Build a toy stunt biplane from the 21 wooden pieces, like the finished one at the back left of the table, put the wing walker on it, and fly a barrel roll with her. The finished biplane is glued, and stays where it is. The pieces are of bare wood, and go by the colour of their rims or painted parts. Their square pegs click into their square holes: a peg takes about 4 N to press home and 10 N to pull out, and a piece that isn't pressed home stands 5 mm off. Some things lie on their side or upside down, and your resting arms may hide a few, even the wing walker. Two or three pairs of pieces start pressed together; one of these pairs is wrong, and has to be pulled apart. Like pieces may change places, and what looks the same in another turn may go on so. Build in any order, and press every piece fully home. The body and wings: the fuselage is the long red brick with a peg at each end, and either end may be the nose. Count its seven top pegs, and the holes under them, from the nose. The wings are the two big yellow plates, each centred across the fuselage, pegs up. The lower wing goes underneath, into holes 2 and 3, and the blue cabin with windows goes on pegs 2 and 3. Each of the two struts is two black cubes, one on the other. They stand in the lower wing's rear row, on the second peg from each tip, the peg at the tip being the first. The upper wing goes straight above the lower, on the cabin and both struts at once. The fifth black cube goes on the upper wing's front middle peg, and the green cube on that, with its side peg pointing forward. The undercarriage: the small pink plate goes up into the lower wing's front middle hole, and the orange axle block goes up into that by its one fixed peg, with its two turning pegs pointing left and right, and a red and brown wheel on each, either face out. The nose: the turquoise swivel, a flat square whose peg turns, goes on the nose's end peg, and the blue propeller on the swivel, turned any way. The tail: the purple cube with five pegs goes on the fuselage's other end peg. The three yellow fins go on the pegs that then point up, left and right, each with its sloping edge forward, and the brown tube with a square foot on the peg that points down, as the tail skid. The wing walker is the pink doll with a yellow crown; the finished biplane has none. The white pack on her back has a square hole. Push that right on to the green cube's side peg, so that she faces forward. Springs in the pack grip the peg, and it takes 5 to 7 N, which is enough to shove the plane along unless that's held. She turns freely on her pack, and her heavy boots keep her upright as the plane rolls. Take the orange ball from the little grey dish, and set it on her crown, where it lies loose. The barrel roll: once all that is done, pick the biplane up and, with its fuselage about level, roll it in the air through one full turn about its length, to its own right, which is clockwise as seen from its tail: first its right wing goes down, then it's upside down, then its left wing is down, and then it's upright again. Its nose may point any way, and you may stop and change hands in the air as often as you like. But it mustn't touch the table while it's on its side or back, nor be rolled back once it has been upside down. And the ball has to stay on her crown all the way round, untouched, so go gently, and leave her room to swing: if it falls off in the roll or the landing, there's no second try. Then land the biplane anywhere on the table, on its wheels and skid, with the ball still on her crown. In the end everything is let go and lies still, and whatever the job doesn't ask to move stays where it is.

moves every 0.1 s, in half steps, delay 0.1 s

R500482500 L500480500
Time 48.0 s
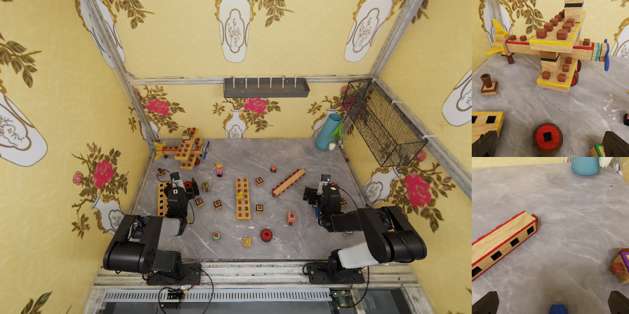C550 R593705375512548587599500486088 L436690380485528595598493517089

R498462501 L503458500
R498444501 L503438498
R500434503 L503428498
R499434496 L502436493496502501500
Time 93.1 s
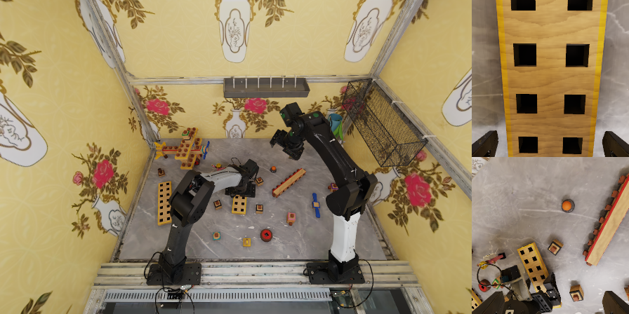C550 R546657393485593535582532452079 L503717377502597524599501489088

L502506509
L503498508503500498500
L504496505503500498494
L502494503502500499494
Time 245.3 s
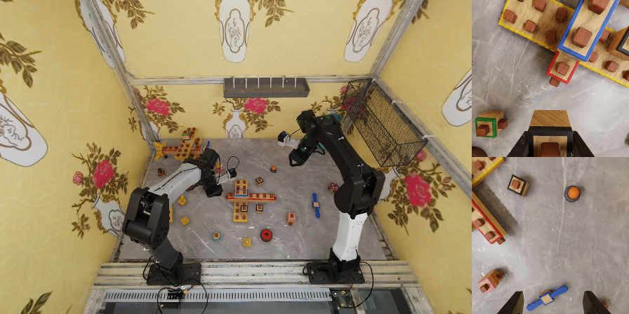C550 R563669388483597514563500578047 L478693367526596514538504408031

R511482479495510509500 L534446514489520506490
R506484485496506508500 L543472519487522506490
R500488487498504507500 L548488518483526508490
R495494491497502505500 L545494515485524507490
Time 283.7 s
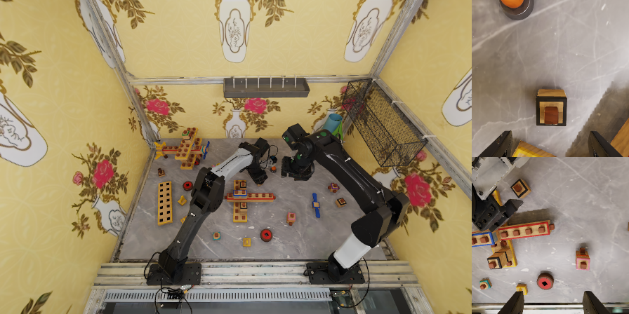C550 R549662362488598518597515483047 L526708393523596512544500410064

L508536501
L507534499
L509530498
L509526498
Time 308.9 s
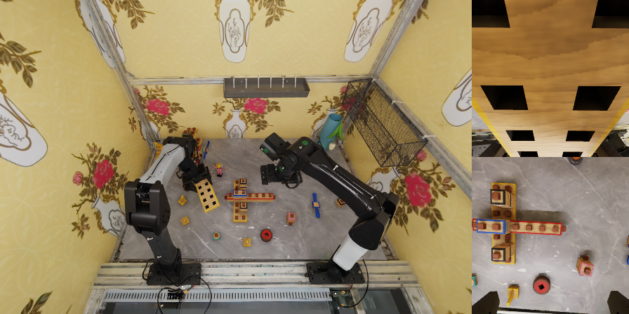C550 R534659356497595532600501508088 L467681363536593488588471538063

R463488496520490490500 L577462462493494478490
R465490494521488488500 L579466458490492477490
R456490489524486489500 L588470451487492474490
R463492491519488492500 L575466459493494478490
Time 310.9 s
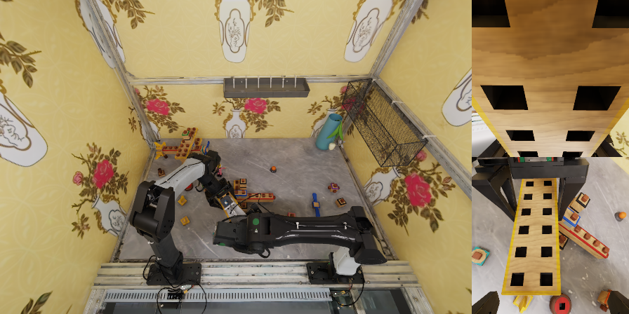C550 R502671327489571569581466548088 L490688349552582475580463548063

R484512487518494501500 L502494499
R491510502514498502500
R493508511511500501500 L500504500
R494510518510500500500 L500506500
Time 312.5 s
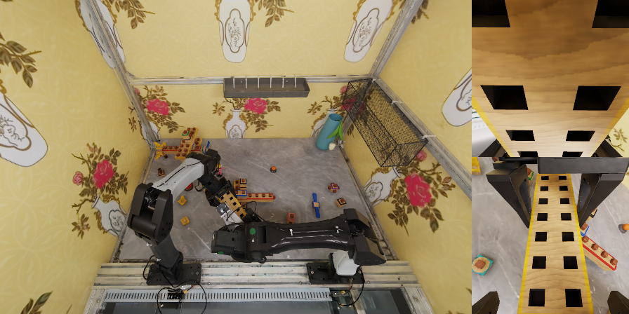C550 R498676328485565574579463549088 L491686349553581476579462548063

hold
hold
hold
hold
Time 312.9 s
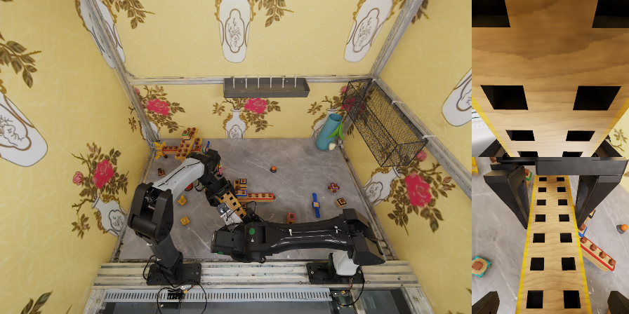C550 R498676328485565575579462548088 L491686349553581476579462548063

hold
hold
hold
hold
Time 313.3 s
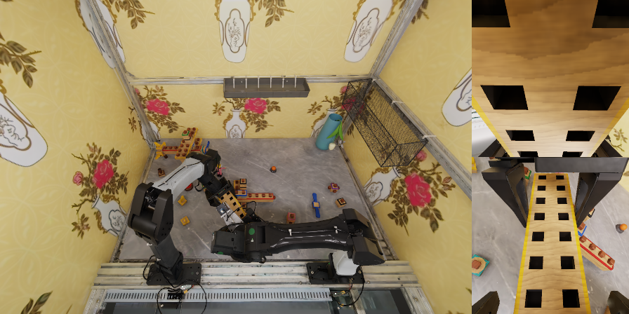C550 R499676328486565575579462548088 L491686349553581475579462548063

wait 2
R495508509
R495518519501498502500
R492528529
R491536530
R491530520
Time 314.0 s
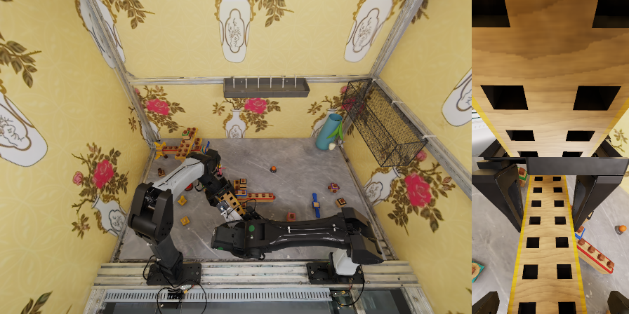C550 R499678332487564576579461547088 L491686349553581476579462548063

R487528516
R487526513
R490528513
R490528510
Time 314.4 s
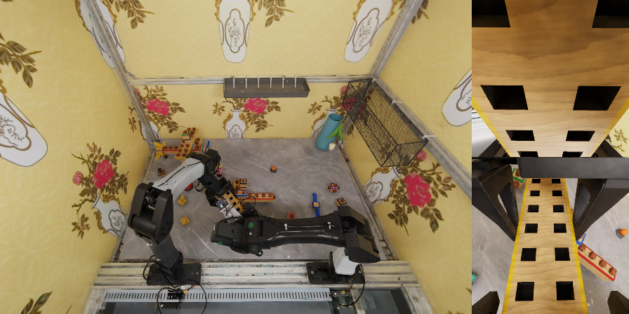C550 R498680335487563576579460546088 L491686349553581476579462548063

R491528507
R489526506496496501500
R490520500495496504500
R489514493494496505500
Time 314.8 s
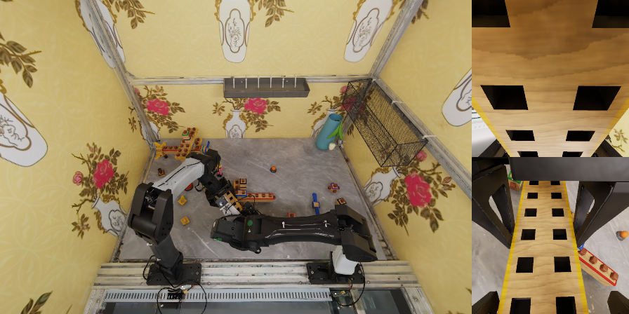C550 R497682338487562577579459546088 L491686349553581476579462548063

R491510489494496505494
R493512488495496504494
R493512488495496504460
R494512489495496504460
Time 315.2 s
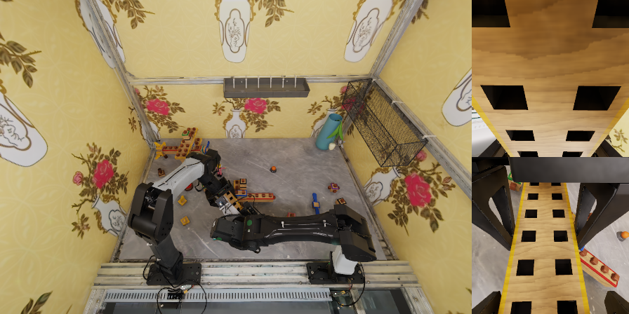C550 R496682338486563576579461547065 L491686349554580476579461548063

R498510494497498502460
R499510493497498502460 L496504498
R499508493496498501460 L496504498
R501508494497498500460
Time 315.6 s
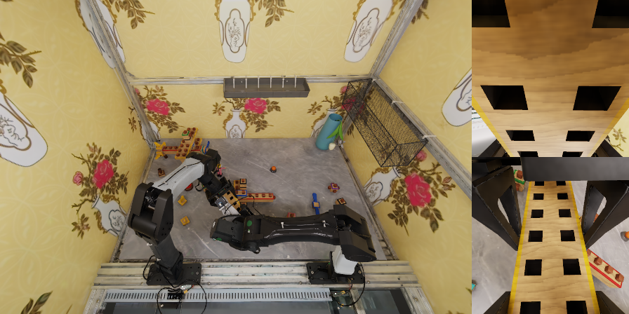C550 R496683338485563576580462547063 L491686349554581476579462548063

R503506495
R503506495
R503504495
R505502496
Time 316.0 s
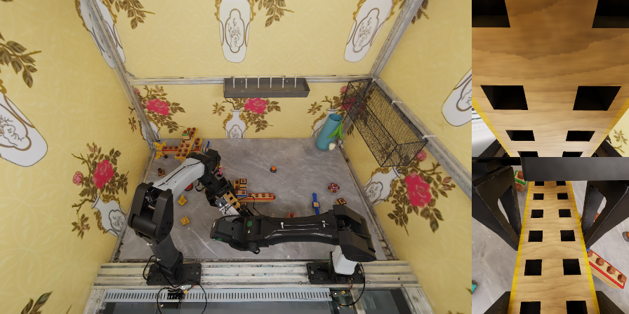C550 R496683338485563576580462547063 L491687349553581476579463548063

R505502496
R505502496
R505502496
R505502496
R503502498
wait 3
L500498500500500500517
L498500501500500500517
L498500501500500500516
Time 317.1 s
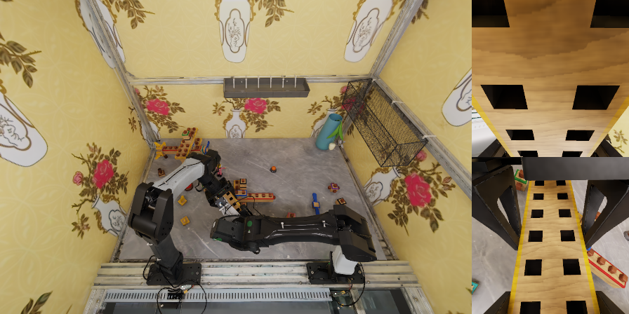C550 R497685337486565575579462548063 L490687349553581475580463548071

R489484506505502506490 L501500502
R483474511507502512490 L492486509
R481474512508504514490 L483472514
R482476509507502512490 L469456522500494500500
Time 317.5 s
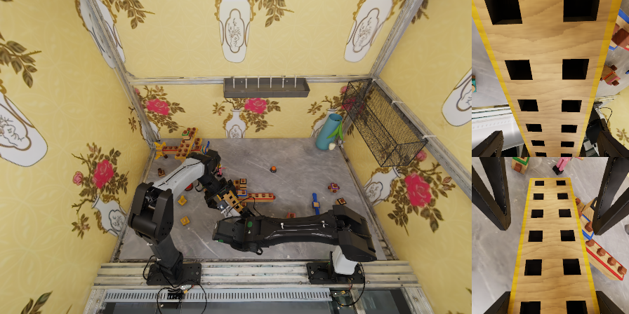C550 R498687336488568573577460550063 L490686349552581475580463547079

R485476510509504511490 L460450527500492500500
R489478509507504509490 L441456526498484501500
R493484508507502505490 L430464525496476501500
R498492504 L428472521496474501500
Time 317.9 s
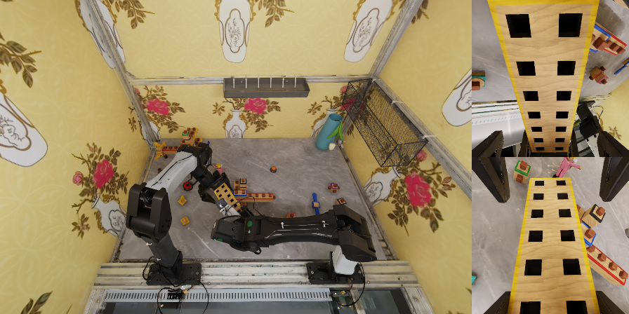C550 R496684337485565575579462549063 L482679354555581479576462552079

L426470520497470500500
L428466519500470500500
L434464516502470499500
L442464513503474498500
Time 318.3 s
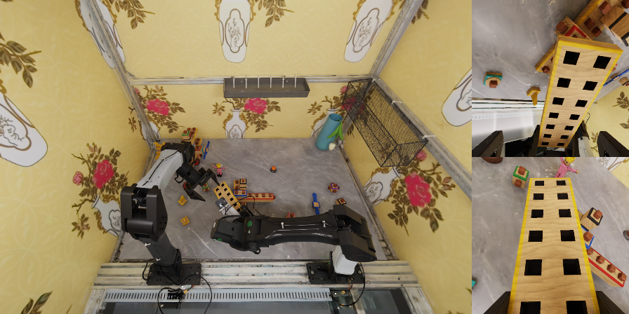C550 R496684337485564575579462548063 L469677357557581486567464565079

L452468507503478498500
L461470505503480498500
L470472504503482498500
L475474504503486498500
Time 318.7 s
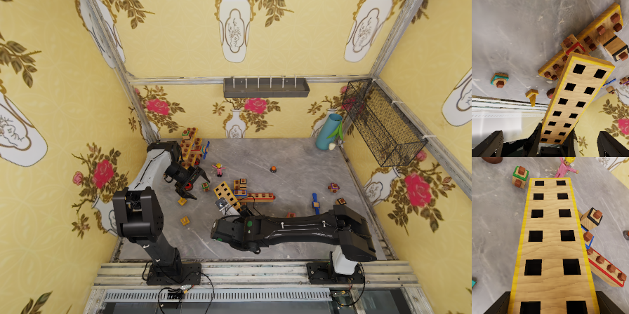C550 R496684337485564575579462548063 L462676358558581491561465571079

L485476504503490498500
L488478504503490498500
L488478504503490498500
L484478502503488498500
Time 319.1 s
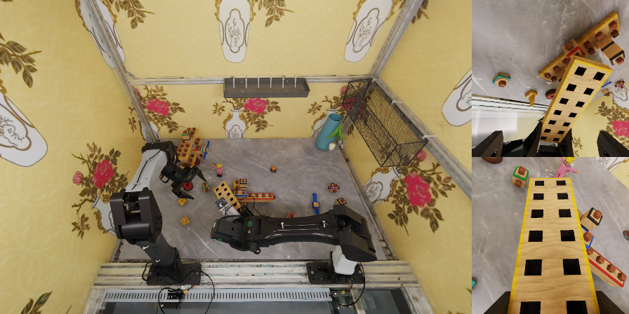C550 R496684337485564575579462548063 L459675358559581492558465574079

L482478504503488498500
L482478504506488498500
L490478503506492498500
L497480502506494498500
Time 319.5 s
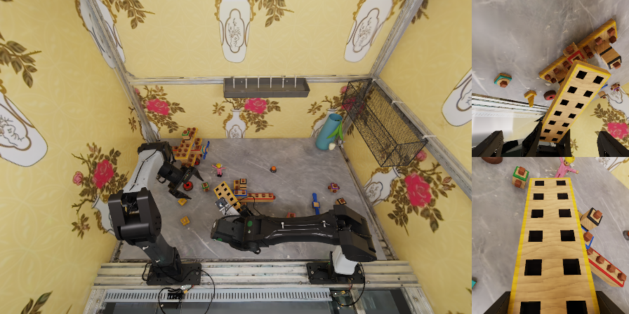C550 R496684337485564575579462548063 L456674359559581495554465576079

L501482502503496498500
L501482502503496498500
L501482502503496498500
L501482504504496499500
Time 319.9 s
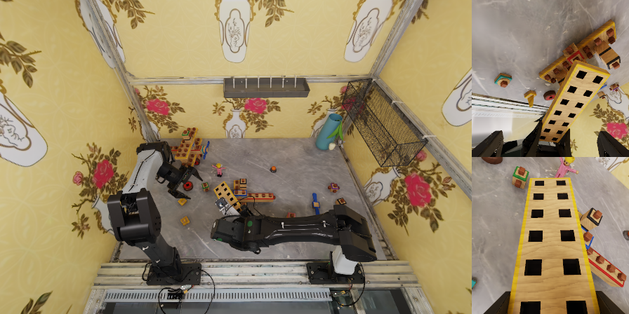C550 R496684337485564575579462548063 L456674358559580495554465576079

L501484504504496499500
L500488503
L500494500
hold
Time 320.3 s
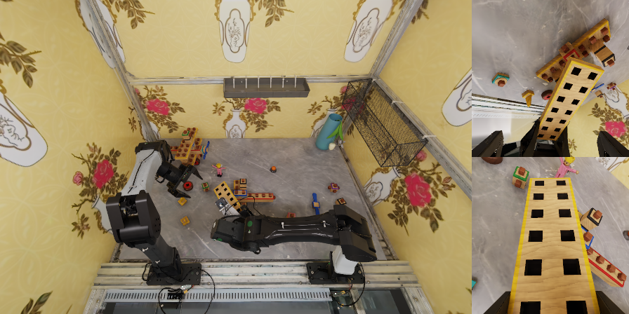C550 R496684337485564575579462548063 L456672359560580497553463576079

hold
hold
R504498505493504508490 L498488530508496497510
R507496509488508517490 L499476557516492495510
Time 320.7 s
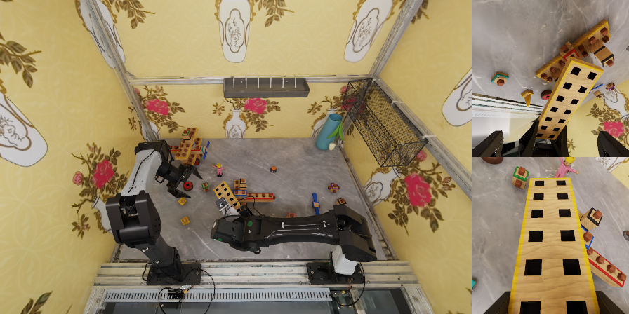C550 R496684337485564575579462548063 L456671359560580498553463577082

R510496515483510524490 L499468580523490494505
R510498515478512527490 L501470588525488493500
R508502517478512530490 L500472594525488490500
R501506512476512531490 L500470594525488490500
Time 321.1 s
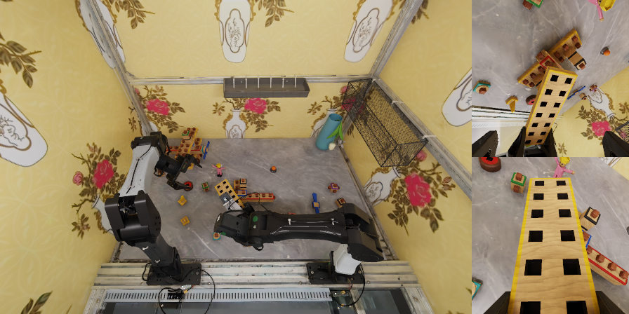C550 R498681339482566573584472547063 L456664368561578511548452574088

R499506508475510533490 L501460591528488488500
R496502511473512537490 L503452587533488487500
R495500509476510534490 L502454577531490488500
R495498509476510537490 L503444569533490487500
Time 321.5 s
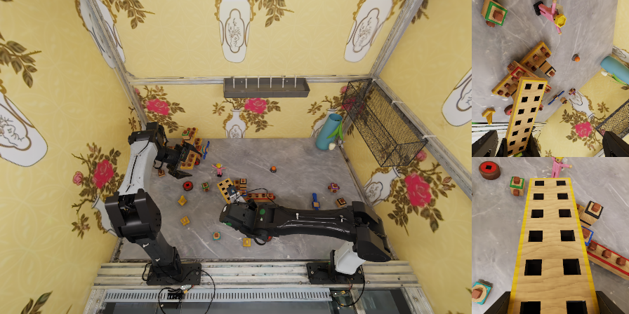C550 R500679341477570567589487543063 L456657379564572525540440570088

R492496509475510540490 L505432565537490486500
R491498507477508536490 L504436553536492487500
R491494507475508540490 L507422535540492486500
R488492507473508544490 L511406517544492485500
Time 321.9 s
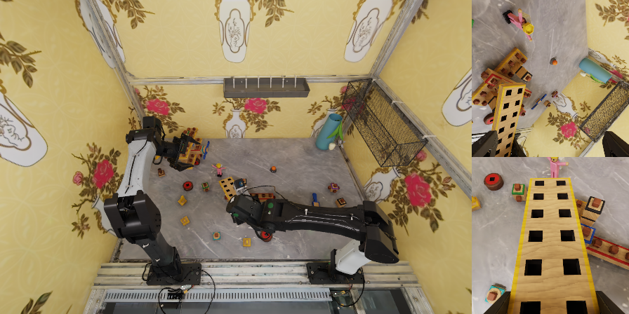C550 R501677343470572562592506538063 L457648386568563538531429563088

R489494506477506536490 L510422510538494487500
R487490506479506537490 L514430492537496489500
R482488504479506537490 L516438482536496487500
R485490504479506537490 L517444474533496487500
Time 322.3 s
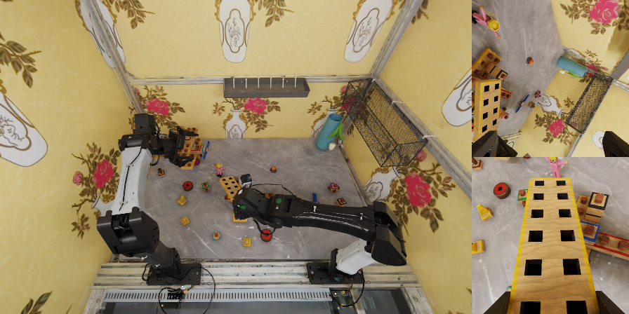C550 R502676344463573558592521533063 L459637383569552549525418552088

R487486506480504539490 L519444460536498487500
R487484506478504540490 L520448451538498487500
R487482506478504540490 L519460444537498489500
R484478505479502542490 L521474443535498490500
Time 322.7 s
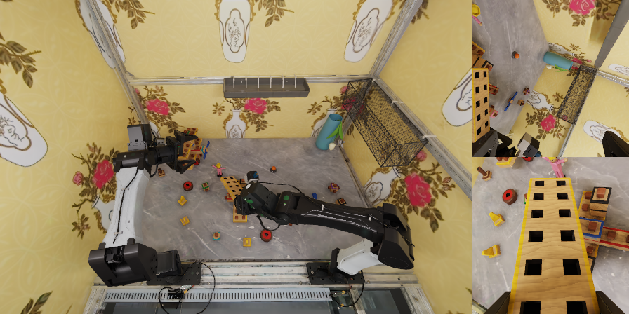C550 R503674345455572553590536526063 L461630373571541557517411542088

R485476504481502543490 L521484443535500490500
R484476502481500543490 L521496443534500491500
R484472502479500545490 L523510449534500491500
R484466502479498547490 L528518452537502491500
